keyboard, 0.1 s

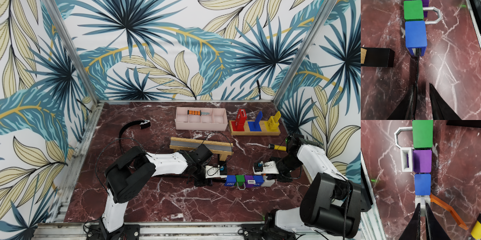R 399 788 323, -21 98 -1, 1 1 100, 8. L 146 835 322, 56 82 -6, -8 -2 -100, 29. Camera 865, 1 77 63, 100 -1 0

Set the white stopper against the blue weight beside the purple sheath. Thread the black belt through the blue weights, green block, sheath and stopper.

R> x8 L> a11
